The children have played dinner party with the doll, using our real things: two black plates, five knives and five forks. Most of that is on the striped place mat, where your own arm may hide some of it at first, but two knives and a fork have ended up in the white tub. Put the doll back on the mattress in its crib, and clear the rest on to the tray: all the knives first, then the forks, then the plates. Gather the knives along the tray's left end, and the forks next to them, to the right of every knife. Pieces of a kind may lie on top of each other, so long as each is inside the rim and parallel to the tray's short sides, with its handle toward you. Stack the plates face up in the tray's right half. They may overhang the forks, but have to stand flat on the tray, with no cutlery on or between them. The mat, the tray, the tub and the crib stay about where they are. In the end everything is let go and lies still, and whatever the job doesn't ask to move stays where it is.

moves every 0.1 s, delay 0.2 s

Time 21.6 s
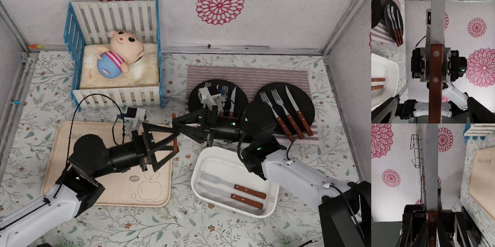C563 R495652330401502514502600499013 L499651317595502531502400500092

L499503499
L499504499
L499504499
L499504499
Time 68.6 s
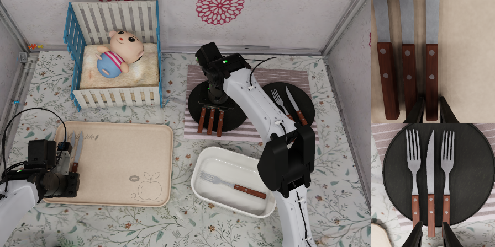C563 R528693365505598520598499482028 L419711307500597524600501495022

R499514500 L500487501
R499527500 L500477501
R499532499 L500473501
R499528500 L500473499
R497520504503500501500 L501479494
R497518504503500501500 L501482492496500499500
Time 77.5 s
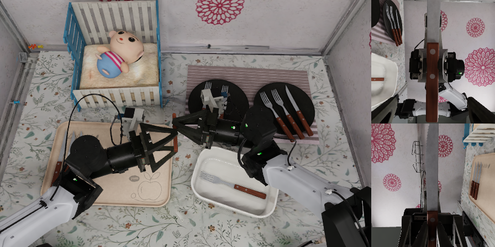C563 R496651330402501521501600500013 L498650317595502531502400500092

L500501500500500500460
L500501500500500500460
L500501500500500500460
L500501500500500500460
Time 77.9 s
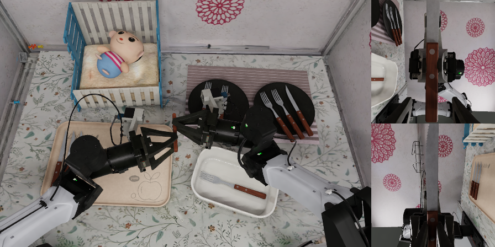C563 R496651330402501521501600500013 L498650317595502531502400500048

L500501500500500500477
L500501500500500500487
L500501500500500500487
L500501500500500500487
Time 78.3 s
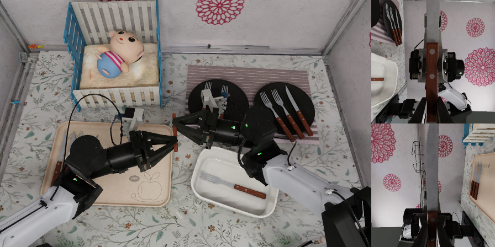C563 R496651330402501521501600500013 L498650317595502531502400500014

R500500500500500499521
R500500500500499499521
R499500500500499500517
R499498501
R500497501
R500497501
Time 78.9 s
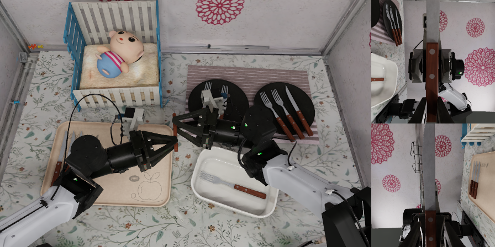C563 R496652330402502521502600498032 L498650317595502531502400500014

R513498499502500500500 L487501496
R526498498 L474501492500500501490
R534502508503504496500 L465505496502497505490
R536507518504507493500 L463507501503495508490
R527511520503507492500 L472511503503496510490
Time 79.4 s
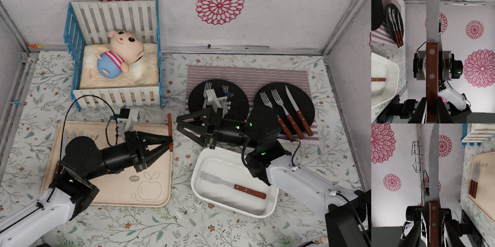C563 R500651330402502521502600500032 L493650317594502534502400500014

R521514527503508490500 L477521508501495513490
R517513533505509488500 L480525512501493515490
R516513537506510488500 L481523514501493515490
R519521541504512486500 L478518517503492515490
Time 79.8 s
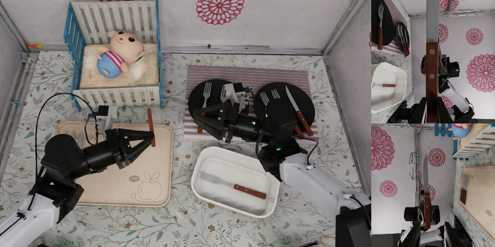C563 R509653336405507529509600504032 L484651321590507542510401496014

R522528542502513484500 L476513519505491516490
R522527540502513484500 L477511519505491516490
R525527539502513483500 L475514517505491517490
R527528538502512482500 L472516516504491518490
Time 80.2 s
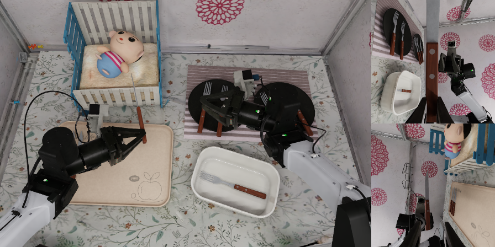C563 R514654346409514538519598509032 L478657325586517549522402496014

R527528535501511483500 L473516515503492517490
R530530534501510482500 L472516513502492518490
R532532532500510480500 L470516512502493520490
R530529528500508482500 L472516510501494519490
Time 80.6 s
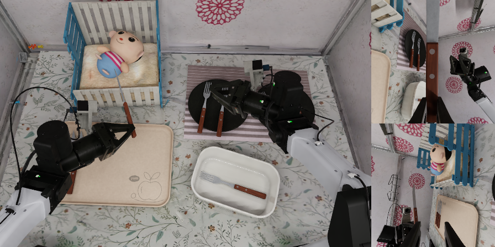C563 R523658358418526551536593511032 L469662331576529559539408496014

R532530526499508480500 L470517508500494520490
R535532524498507479500 L468519506499495521490
R533530522498506481500 L470518504498496519490
R536532519497505480500 L468519502497497520490
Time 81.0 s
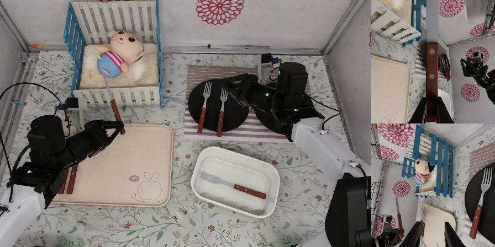C563 R532663367428537558552585510032 L461666335565540565554416497014

R539534517496504478500 L466520499496497521490
R534531514495503480500 L470517497496498519490
R537532512494503479500 L468517494495499520490
R540534509493502478500 L467518492494500521490
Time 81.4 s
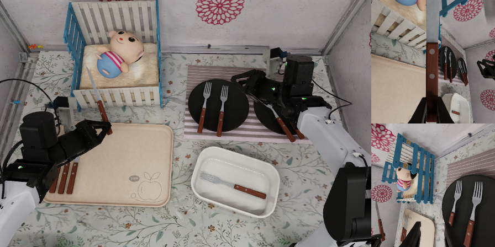C563 R542668373438549562567574508032 L451670337553551568568427501014

R536532506493501480500 L470516492494500519490
R540533504492500479500 L468517488492501519490
R542534501490499478500 L467517484491502520490
R536530500491499481500 L470514485491502518490
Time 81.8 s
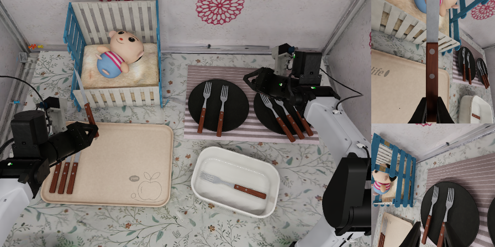C563 R553673377450561562580560505032 L441675336541562567580441505014

R539531496489498481500 L470514481490504519490
R541533492488496480500 L469515477488505519490
R535530492489496483500 L473513478489504517490
R539530489487495482500 L472513474487505517490
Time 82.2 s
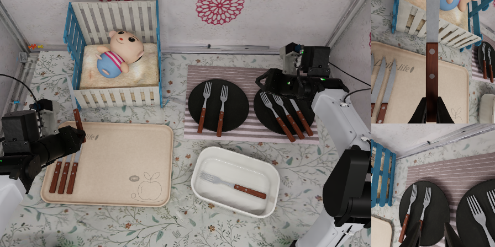C563 R564677378462572558589545504032 L432678333530572563589456508014

R540530485485494481500 L472513470485507517490
R534527487487494484500 L475510473487506514490
R537528482485493484500 L475510468485508514490
R539528477483492483500 L475510463483509515490
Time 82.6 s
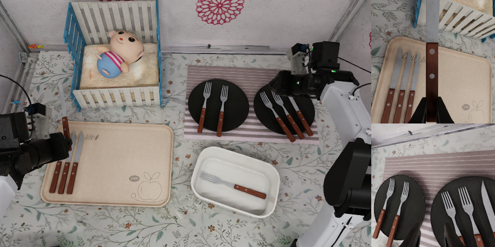C563 R575681377472581552596529506032 L422681328519581555596472509014

R532525480484493486500 L479508467485508512490
R534525476483492486500 L479507463483509512490
R536525472481490486500 L478507458481511512490
R529523476483492489500 L483505464483509510490
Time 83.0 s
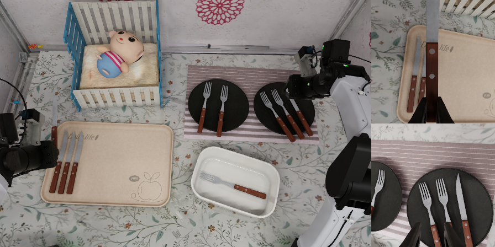C563 R586684374482588543598515510032 L414683321510589545599486506014

R528522475483492489500 L486510465484509508490
R526522473482492490500 L489516466484509507490
R524520476483492491500 L492526472487506505490
R520520478485493492500 L497535477489504503490
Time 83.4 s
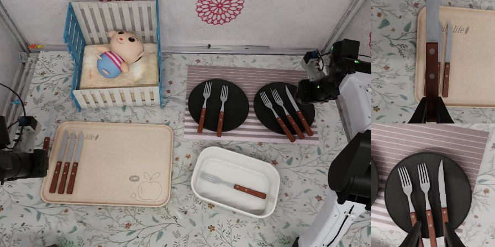C563 R595687370489593534599506515032 L409684315503594535600497500014

R514518481487496495500 L501540482492503500490
R508516484490498497500 L501536488495502500490
R504514488491499499500 L501531494
R502514490492500500500 L500526496
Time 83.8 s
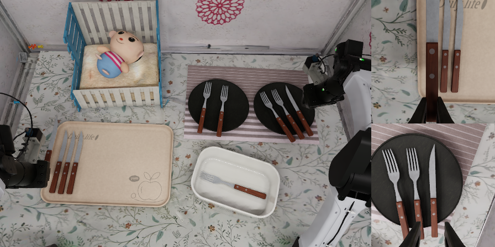C563 R601688367496597525597498523032 L407694309500597526600501496014

R502514491493501501500 L501520496
R502514492493501501500 L501517495
R501512493494501501500 L501515494
R501507494496501500500 L502516492497500498490
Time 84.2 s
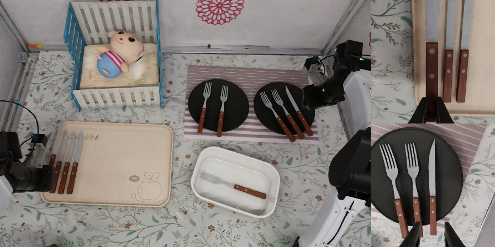C563 R601689366496597523597498524032 L406701309499596527600502495014

R500502497 L503515491496500498490
L503514491496500498490
L503513491496500498490
L503514490496500498490
